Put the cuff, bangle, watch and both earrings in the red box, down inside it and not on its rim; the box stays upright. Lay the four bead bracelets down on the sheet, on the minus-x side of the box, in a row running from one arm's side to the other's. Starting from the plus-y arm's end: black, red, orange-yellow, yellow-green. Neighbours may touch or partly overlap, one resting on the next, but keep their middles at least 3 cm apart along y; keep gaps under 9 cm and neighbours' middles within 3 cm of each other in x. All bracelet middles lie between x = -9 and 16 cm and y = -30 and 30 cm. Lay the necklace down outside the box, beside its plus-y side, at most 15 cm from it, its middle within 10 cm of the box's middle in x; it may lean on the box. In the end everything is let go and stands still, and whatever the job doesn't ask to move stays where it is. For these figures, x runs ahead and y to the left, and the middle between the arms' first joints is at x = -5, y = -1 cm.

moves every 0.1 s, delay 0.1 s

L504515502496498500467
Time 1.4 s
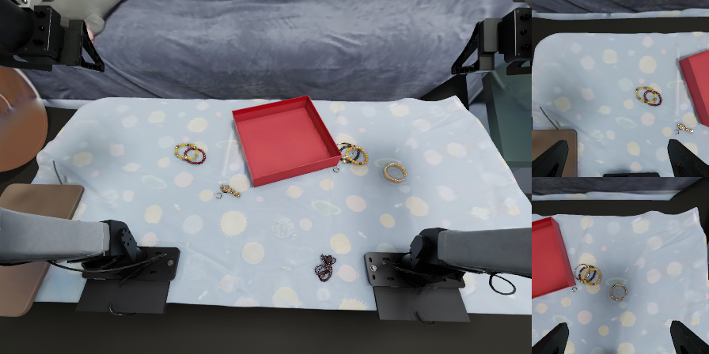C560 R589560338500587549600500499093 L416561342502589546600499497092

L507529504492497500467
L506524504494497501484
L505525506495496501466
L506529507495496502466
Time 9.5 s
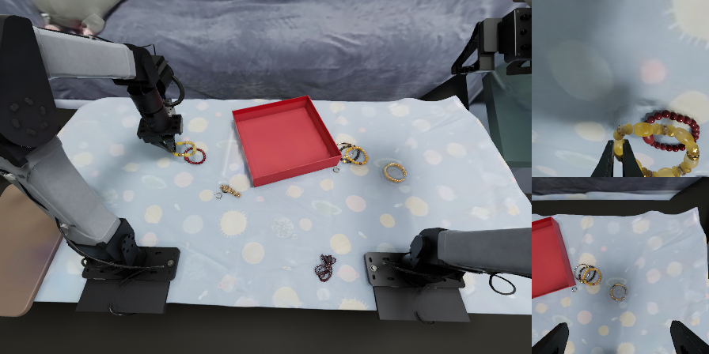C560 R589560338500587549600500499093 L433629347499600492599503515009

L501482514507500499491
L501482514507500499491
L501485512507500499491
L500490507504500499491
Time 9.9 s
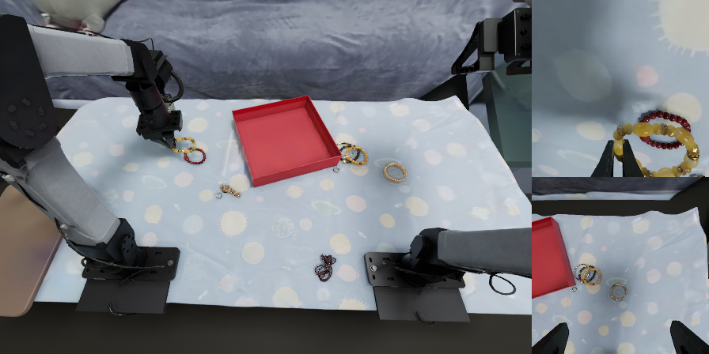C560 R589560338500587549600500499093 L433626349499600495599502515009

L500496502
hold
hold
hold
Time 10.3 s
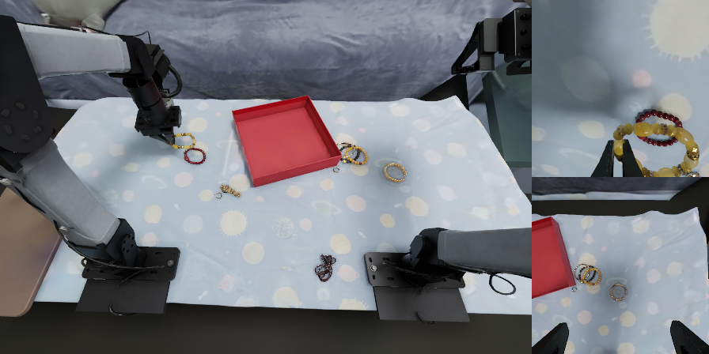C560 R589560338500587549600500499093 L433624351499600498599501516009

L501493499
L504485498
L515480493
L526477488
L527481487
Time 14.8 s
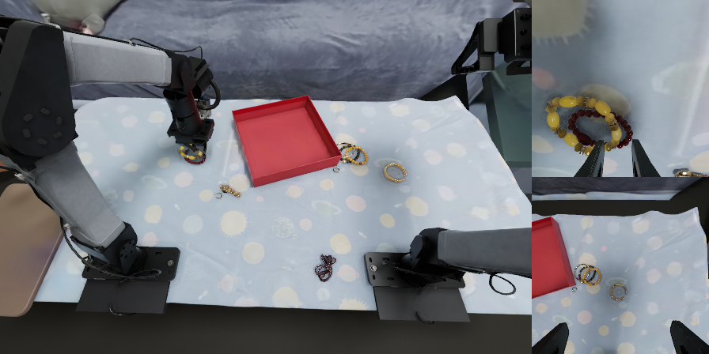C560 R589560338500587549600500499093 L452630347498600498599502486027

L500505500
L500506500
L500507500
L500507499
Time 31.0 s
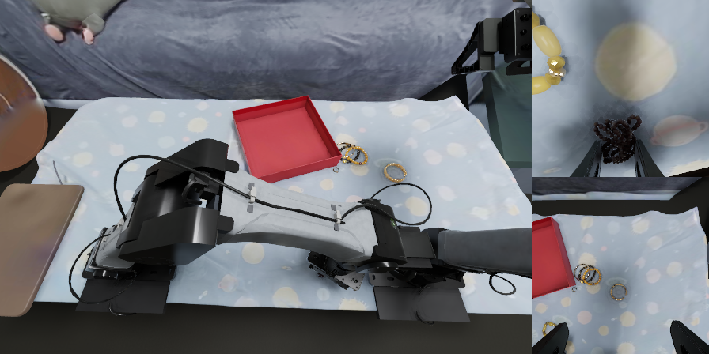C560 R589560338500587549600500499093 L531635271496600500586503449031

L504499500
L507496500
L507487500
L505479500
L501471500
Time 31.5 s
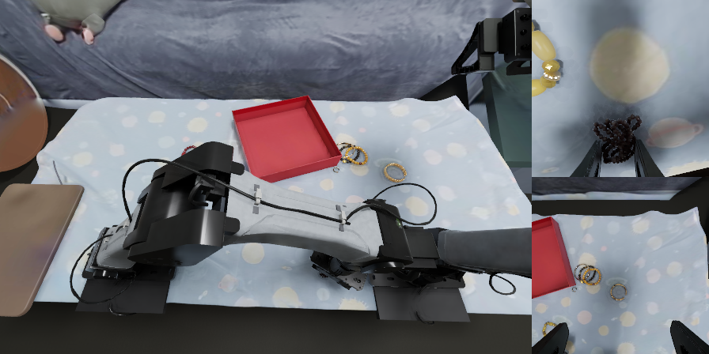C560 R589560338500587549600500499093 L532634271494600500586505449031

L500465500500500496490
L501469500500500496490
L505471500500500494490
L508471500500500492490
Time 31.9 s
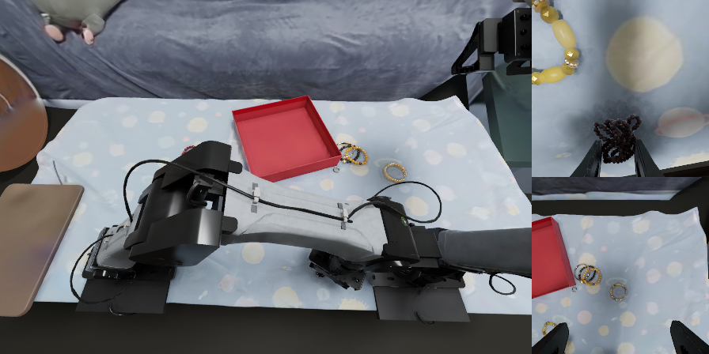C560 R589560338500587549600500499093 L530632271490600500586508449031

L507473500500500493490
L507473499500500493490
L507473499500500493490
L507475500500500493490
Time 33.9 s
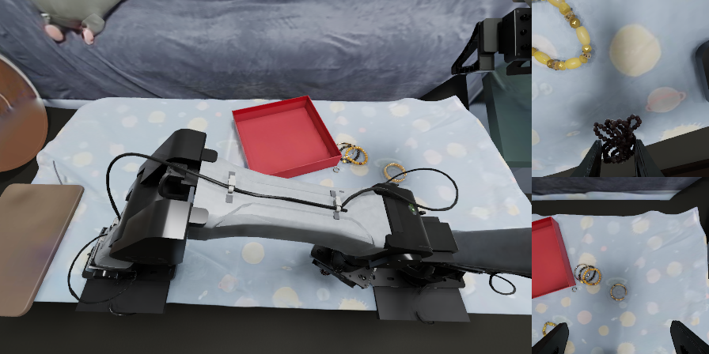C560 R589560338500587549600500499093 L530623271494600500586505449031

L475471533499500497490
L469477537
L467487535
L467495531
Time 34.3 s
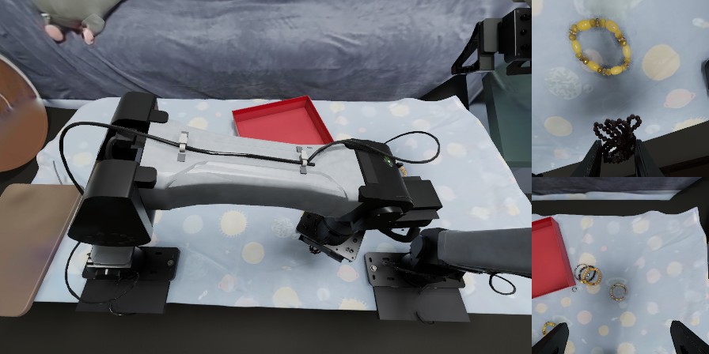C560 R589560338500587549600500499093 L523615281496600499587503452031

L469499531500503499490
L470499531500503499490
L469498532500503499490
L469498533500504498490
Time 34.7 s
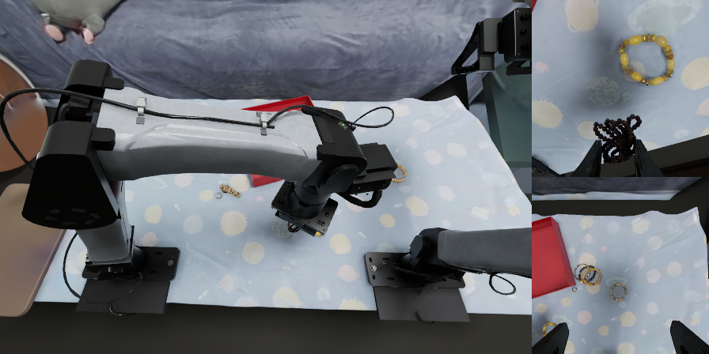C560 R589560338500587549600500499093 L513614291495600499588504452031

L469499532500504498490
L468499532500504499490
L468500531500504499490
L469501531500504499490
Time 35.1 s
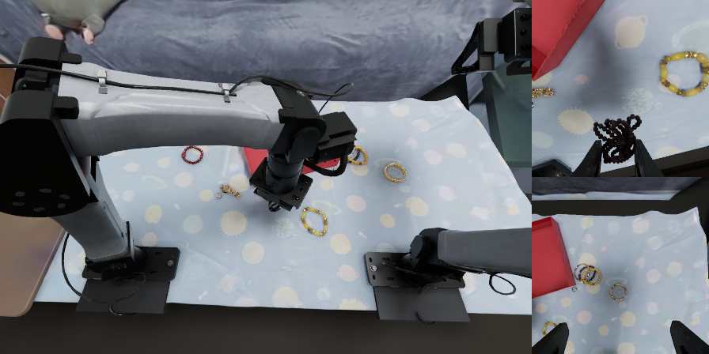C560 R589560338500587549600500499093 L503613302495600498588503452031

L468501531500504499490
L468501531500504499490
L468501530500505499490
L469501530501505499490
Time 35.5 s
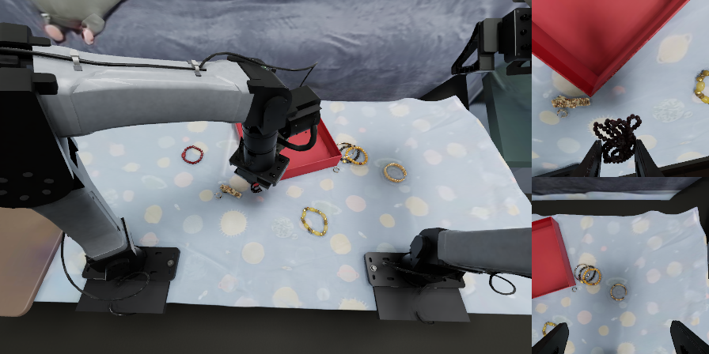C560 R589560338500587549600500499093 L493613313496600497588503453031

L469501530501505499490
L468501530501505499490
L468502530500505499490
L468503530500505499490
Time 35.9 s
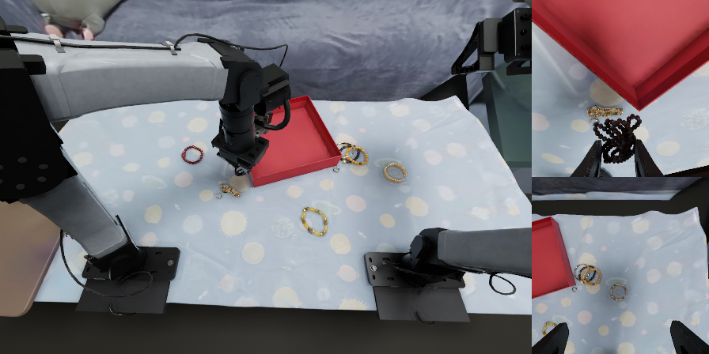C560 R589560338500587549600500499093 L483613324496600498588502453031

L469504529500505499490
L470511528500505499490
L471518527500505499490
L472524524499505500490
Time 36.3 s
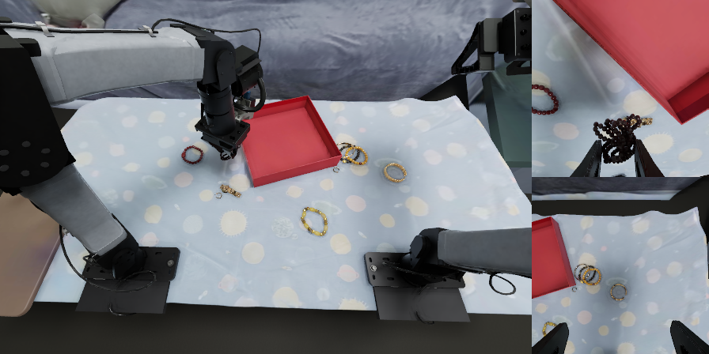C560 R589560338500587549600500499093 L474614335498600499588501453031

L476533516498505501490
L481539510497504502490
L484539504495504502490
L489528500495503502490
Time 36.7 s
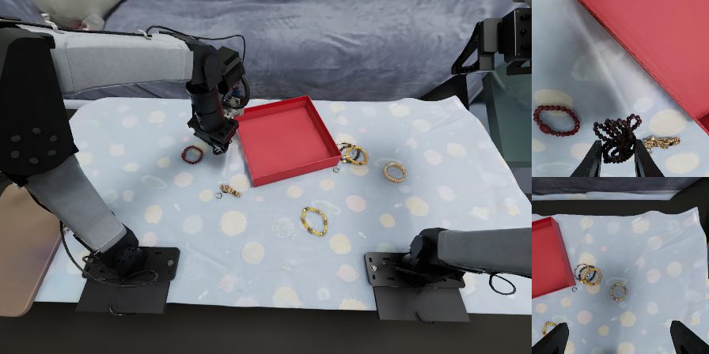C560 R589560338500587549600500499093 L468621343499600501587501451031

L492525498496503501490
L495524497497502501490
L494526496496501501490
L493526495496501501490
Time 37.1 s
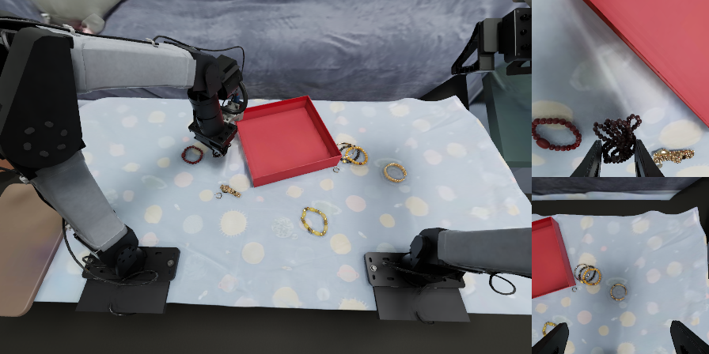C560 R589560338500587549600500499093 L467626344499600501586501450031

L494521495496501501490
L494519494496501501490
L495519495497501501490
L495521495497500501490
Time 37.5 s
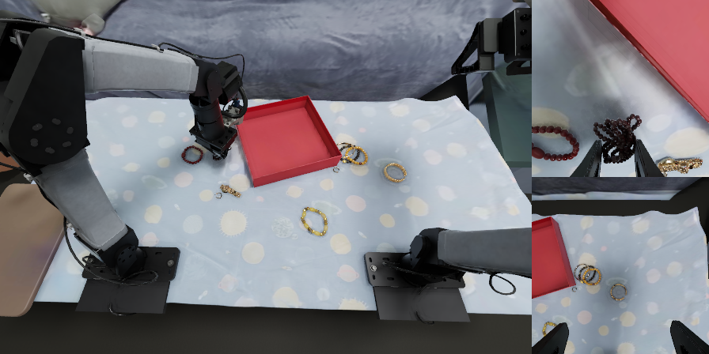C560 R589560338500587549600500499093 L466629344499600501586501449031

L495521494496500501490
L495520494496500501490
L495517494496500501490
L495514494496500501490
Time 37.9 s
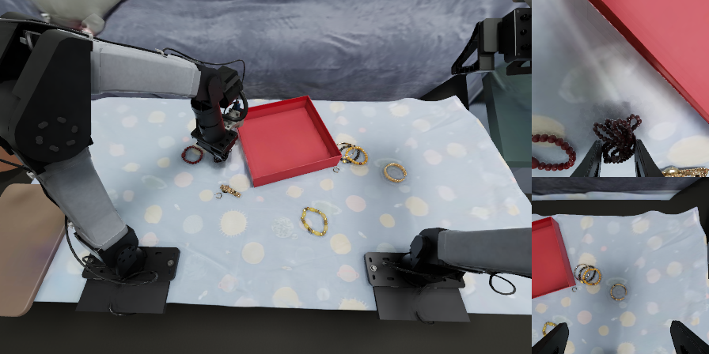C560 R589560338500587549600500499093 L466631344499600501586501449031

L495513494497500501490
L495512494497500501490
L495512494497500501490
L496509495497500501490
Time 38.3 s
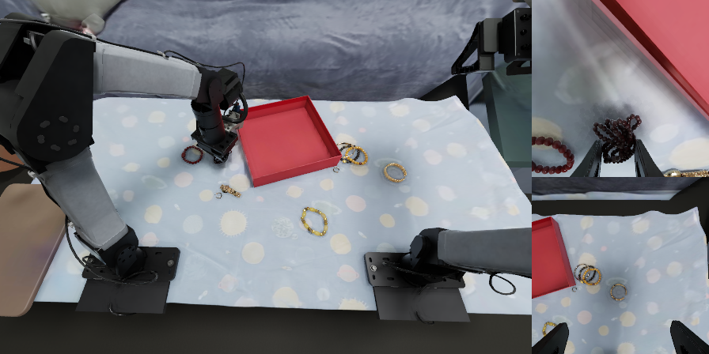C560 R589560338500587549600500499093 L466633344498600500586501449031

L498506498
L499503499
L499503499
L499503498
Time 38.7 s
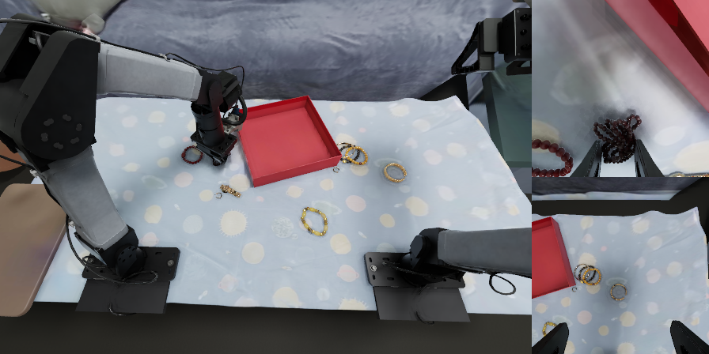C560 R589560338500587549600500499093 L465634343498600499586501449031

L499503498
L499503498
L499503498
L499503498
L499502498
L499502498
L499503498
L499502498499500500524
L499502498499500500524
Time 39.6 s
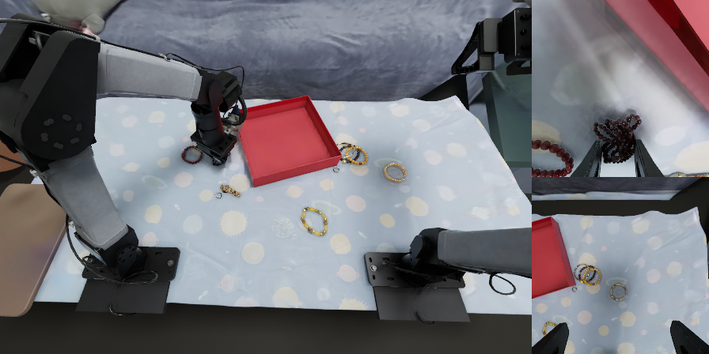C560 R589560338500587549600500499093 L465634343498600499586501449032

L499502498499500500519
L499502498
L499502498
L498502498
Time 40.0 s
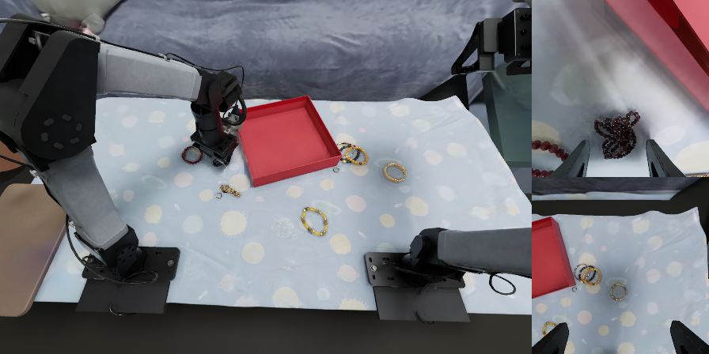C560 R589560338500587549600500499093 L465634343498600499586501449053

L500494502
L502487505
L499471505500499501500
L494455505501498500500
L485459508504497498500
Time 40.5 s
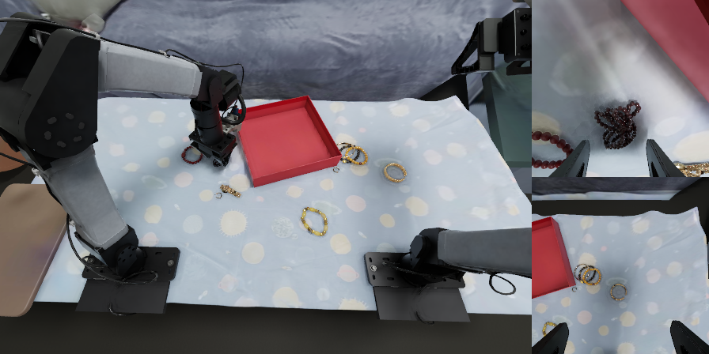C560 R589560338500587549600500499093 L463632341495600492586500450053

L482465515509498496500
L480469513510499495500
L481475506508501497500
L488479503506502498500
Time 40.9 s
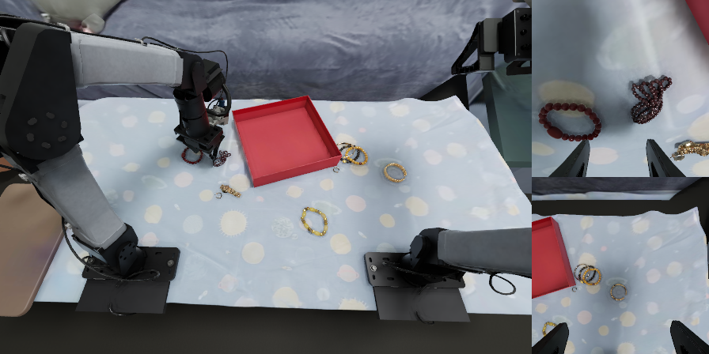C560 R589560338500587549600500499093 L456627343496600492589500454053

L494486503506503498472
L498490503506503498472
L499491504507502498487
L500490506507501498500
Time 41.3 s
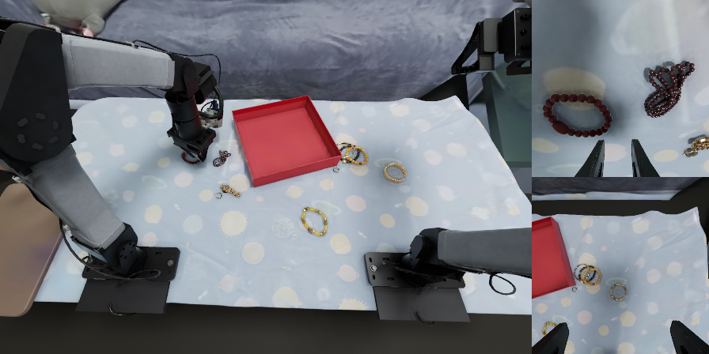C560 R589560338500587549600500499093 L452629341496600491589499454026

L500489507507501498500
L500489507507501498500
L500490507507501498500
L501489507507501498500
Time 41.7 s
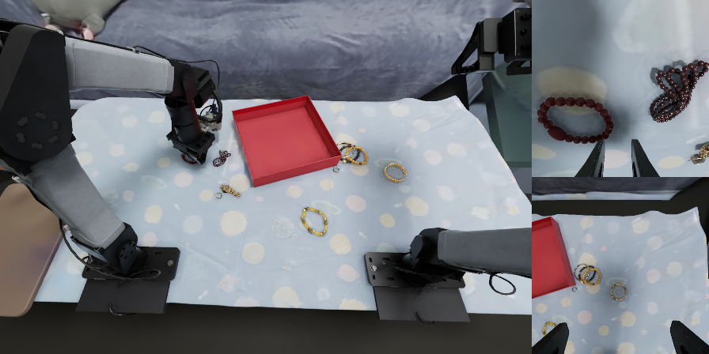C560 R589560338500587549600500499093 L451631340496600491589499454026

L502487508507501498500
L503485508507501498500
L503484508507501498500
L503483508507501498500
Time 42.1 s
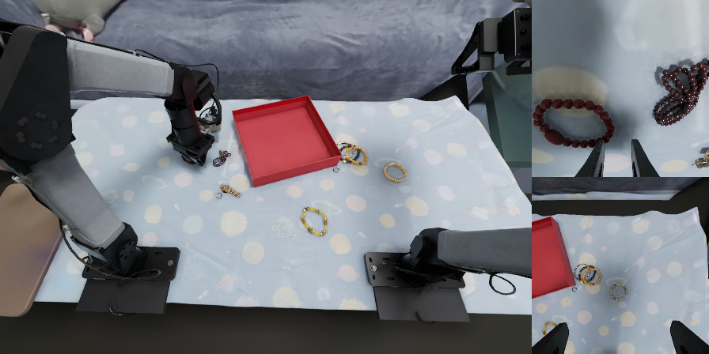C560 R589560338500587549600500499093 L451633340496600491589499454026

L503483509507501498500
L503483509507501498500
L503485509507501498500
L502489507505501499500
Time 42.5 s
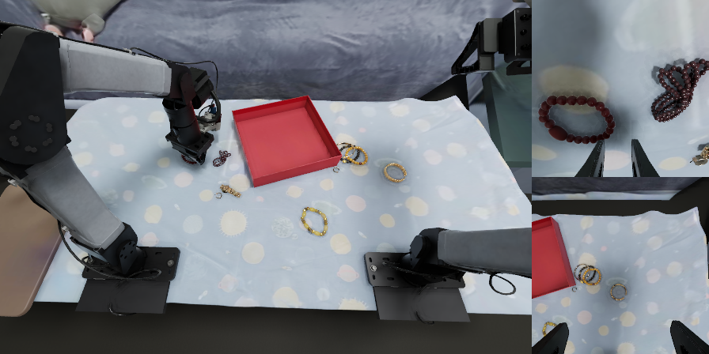C560 R589560338500587549600500499093 L451631341497600494589500454026

L502494505
L501497503
L502498503
L502498503
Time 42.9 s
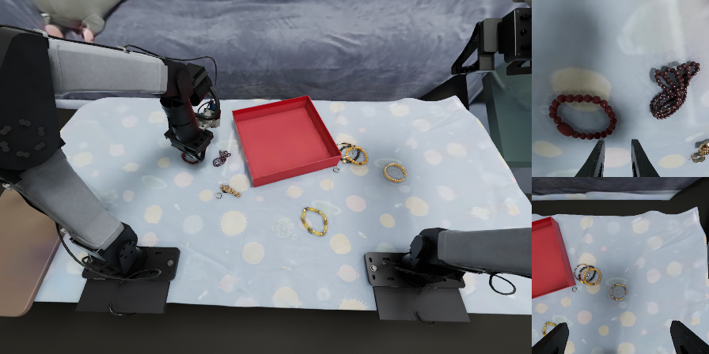C560 R589560338500587549600500499093 L451629342498600497588500453026

L502498503
L502498503
L502498502
hold
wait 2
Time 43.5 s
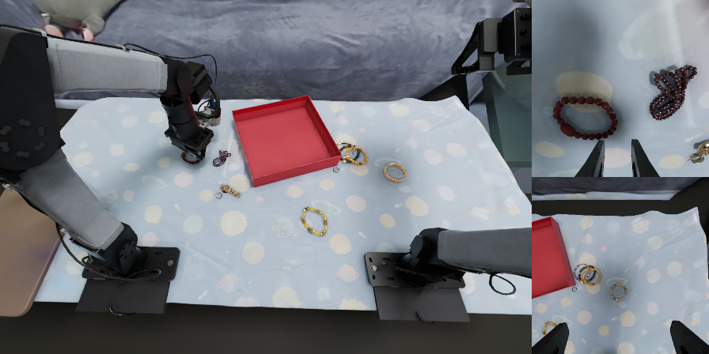C560 R589560338500587549600500499093 L452628343498600498588501453026

hold
L500505501500498500500
L500510503500496500500
L500513504499495500500
L499514500498496501500
L498516497497497501500
L498518496496497501500
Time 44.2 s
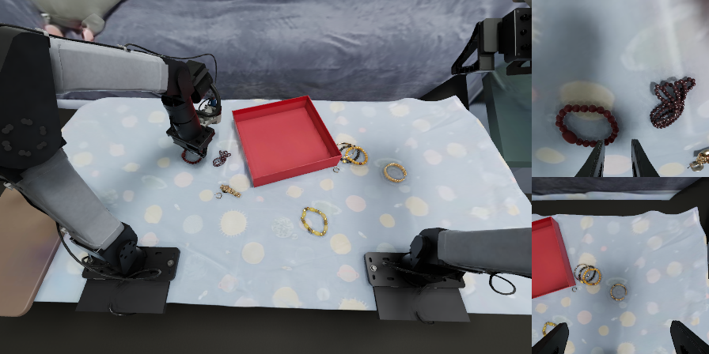C560 R589560338500587549600500499093 L452629345499600501589501455026

L497520494495497501500
L496520492495497502500
L496519491495498502500
L495520490495498502500
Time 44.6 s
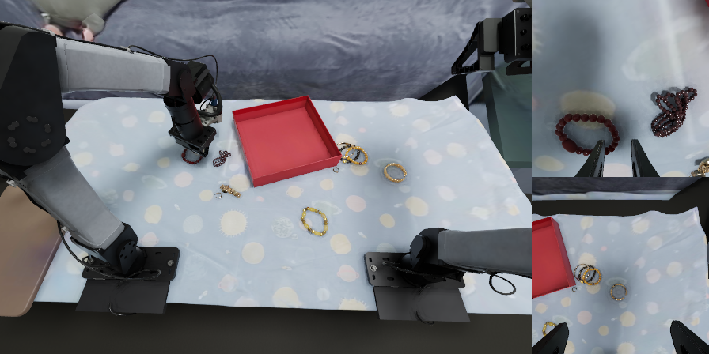C560 R589560338500587549600500499093 L453630346500600502589501455026

L495520488494498502500
L494519487493498502500
L494518487493498502500
L494517487494498502500
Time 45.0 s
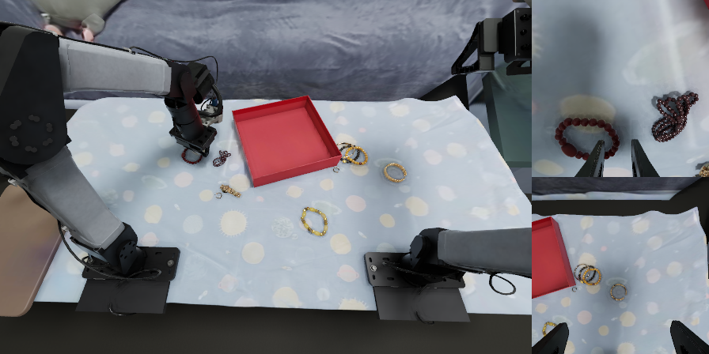C560 R589560338500587549600500499093 L453631347500600503589501455026

L494517487494498502500
L494516487494498502500
L496513490495498502500
L497507495497498501500
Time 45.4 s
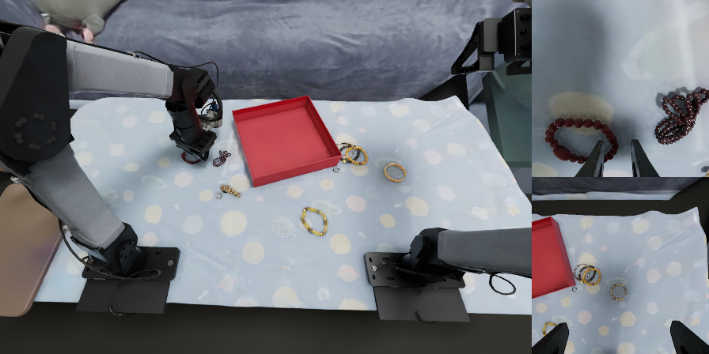C560 R589560338500587549600500499093 L452634345499600499589501455026

L498503498
L499501499
L499501499
L499501499
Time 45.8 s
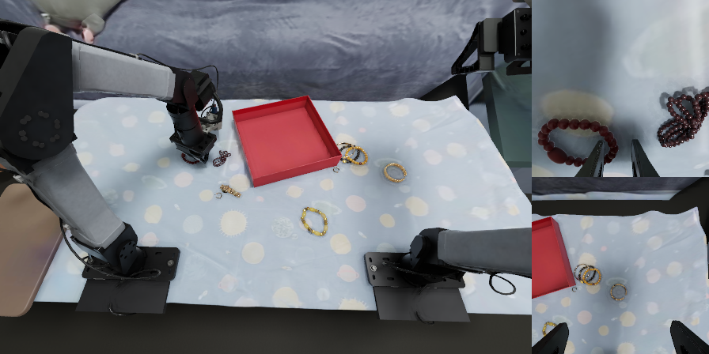C560 R589560338500587549600500499093 L452635344498600498590501456026

L499501499
hold
L499501499
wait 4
L499501499500500500474
L499501499500500500474
L501501498499501500492
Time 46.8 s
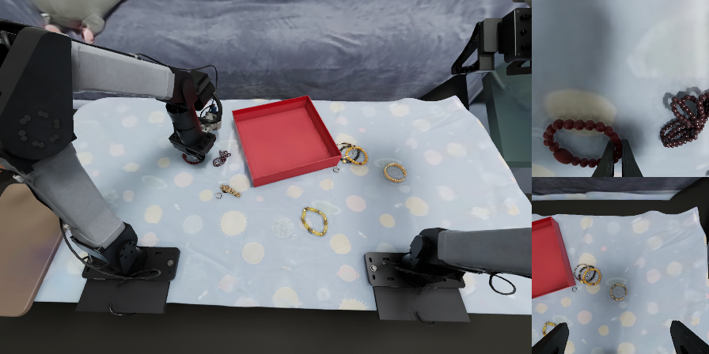C560 R589560338500587549600500499093 L452635344498600498590501457008

L501501498499501500492
L501501498500501500492
L502499502
L503496505
L503488504
L504479505
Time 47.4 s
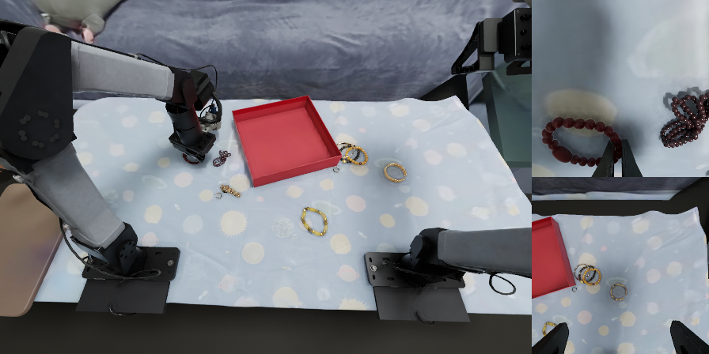C560 R589560338500587549600500499093 L451635344498600497590501457008

L503471505
L505463509505501498492
L506467511507501497492
L507471515509501496492
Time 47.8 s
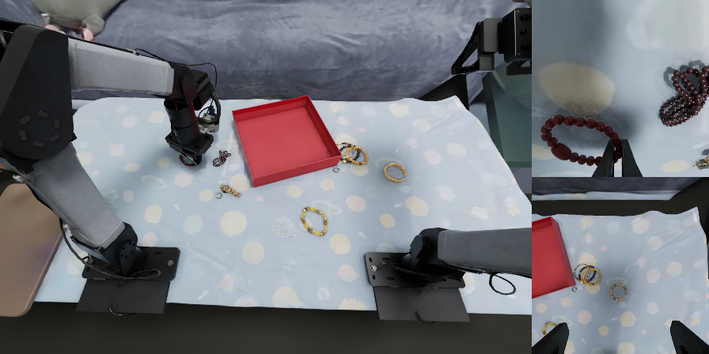C560 R589560338500587549600500499093 L450632340495599491590501457008

L508476516508501496492
L507478515507500497492
L507479515507500497492
L506480514507500497492
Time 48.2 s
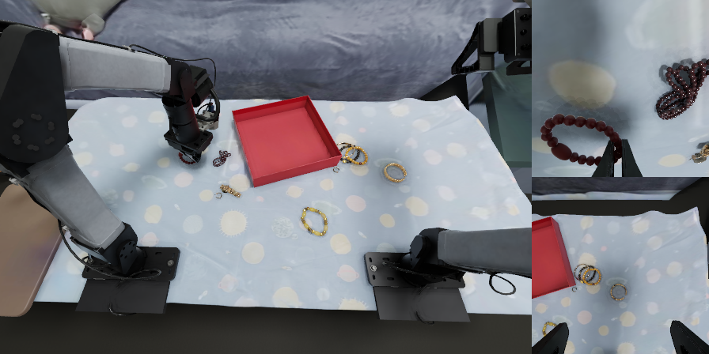C560 R589560338500587549600500499093 L450630341496600492590501457008

L505483511506501498492
L503489506504501498492
L502495503
hold
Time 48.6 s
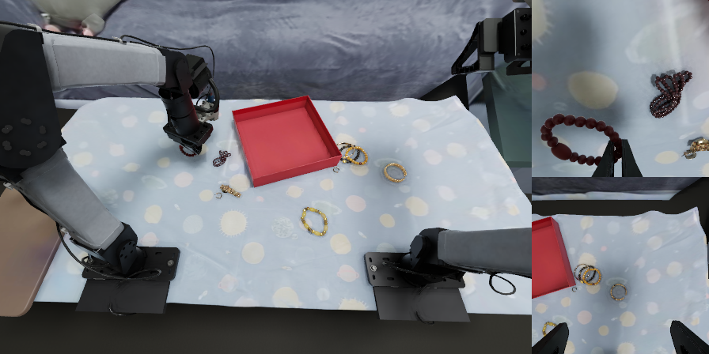C560 R589560338500587549600500499093 L452625344498600498590501457008

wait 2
L505499494500506500492
L510497488500513500492
L517497476500516500492
L523499465499518500492
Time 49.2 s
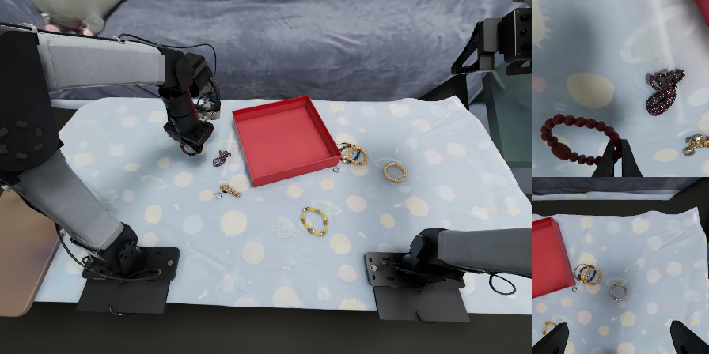C560 R589560338500587549600500499093 L453624344499600500588501452008

L519504464498515501492
L518508462497513502492
L519509459496513502492
L521508457496513502492
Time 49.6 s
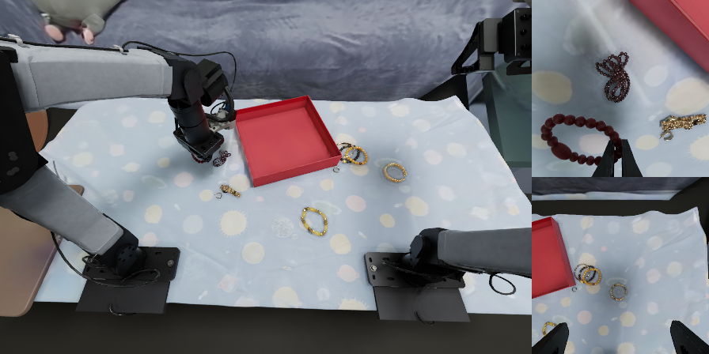C560 R589560338500587549600500499093 L462622334499600501578501438008

L521508457497512502492
L520508457497511502492
L519509456497510503492
L519508457497509503492
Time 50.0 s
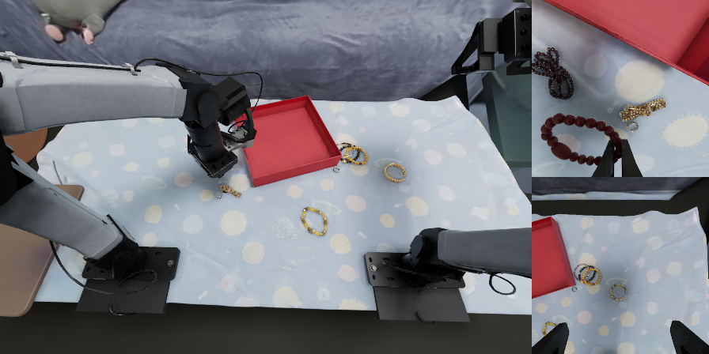C560 R589560338500587549600500499093 L471622323500600501566501425008

L518508457497509503492
L517508458498509503492
L517510458498509503492
L517511458498509503492
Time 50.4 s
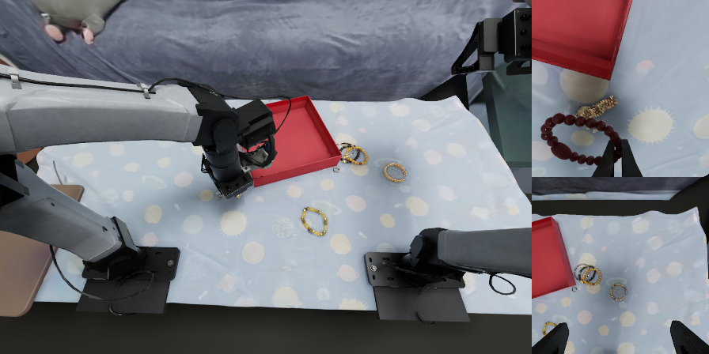C560 R589560338500587549600500499093 L480622311500600501555501416008

L516511460498509504492
L516514463498510504492
L515517468498510504492
L514518473498509503492
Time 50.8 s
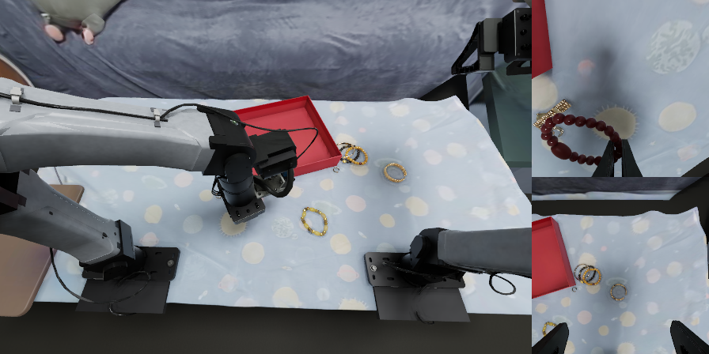C560 R589560338500587549600500499093 L487622299499600501542501409008

L510514483499505502492
L506517490499506502492
L503521495500507503492
L500525494499509504492
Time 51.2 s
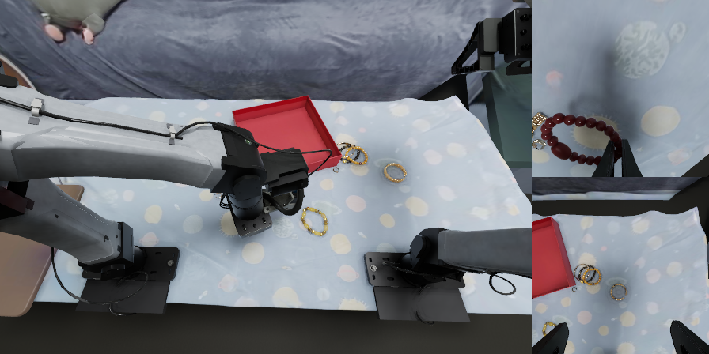C560 R589560338500587549600500499093 L491625294500600500535500406008

L496525493499509505492
L493522494499507505492
L490523494499506506492
L489524494499506506492
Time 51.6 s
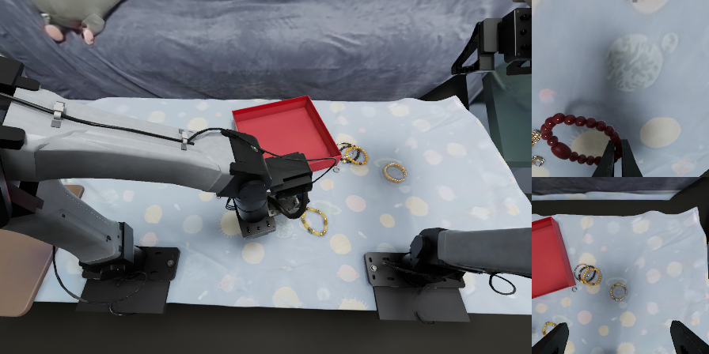C560 R589560338500587549600500499093 L493627294502600501529500404008

L489525494499506506492
L488526494499506506492
L488524494499505506492
L488521493498504507492
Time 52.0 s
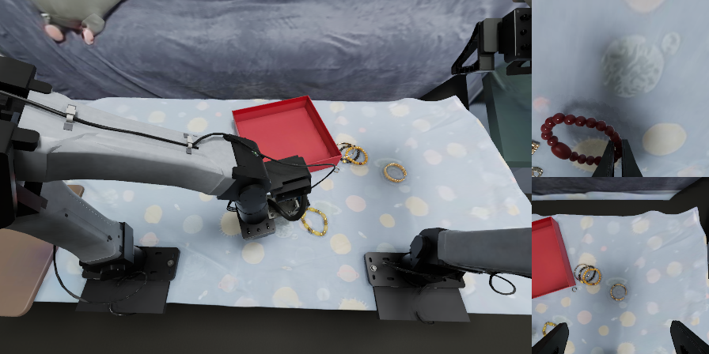C560 R589560338500587549600500499093 L493630294503600501526500403008

L488518494499503507492
L489516494499502506492
L489516494499502506492
L490516494499502506492
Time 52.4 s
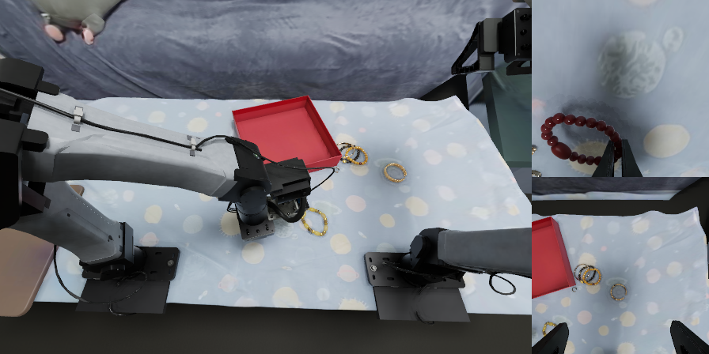C560 R589560338500587549600500499093 L493631294501600501524500403008

L491513496499501505492
L495507498
L498503499
hold
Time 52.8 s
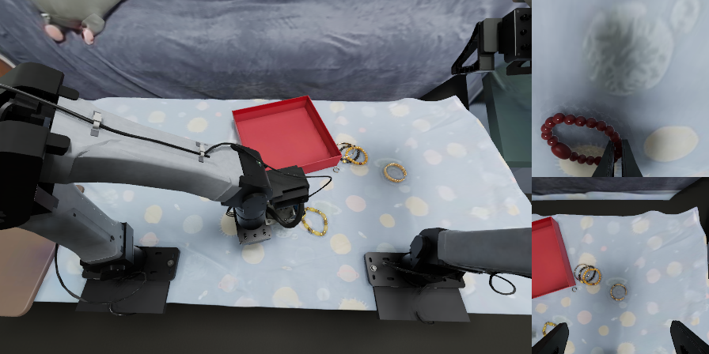C560 R589560338500587549600500499093 L491634292497600499523500403008

hold
hold
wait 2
L500500500500500500517
L500500500500500500517
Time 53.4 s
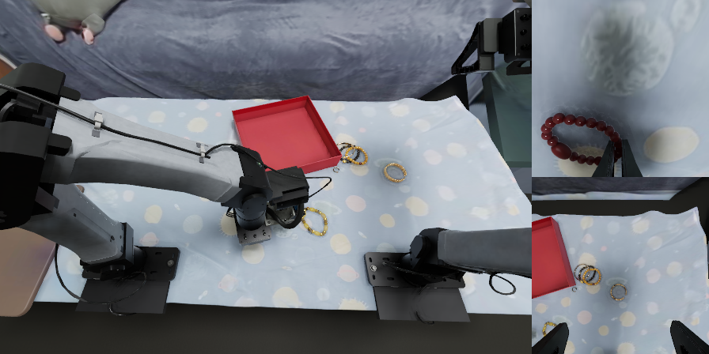C560 R589560338500587549600500499093 L491635292497600499523500403010

L500500500500500500513
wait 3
L503494501
L507489502
L507479503500507499500
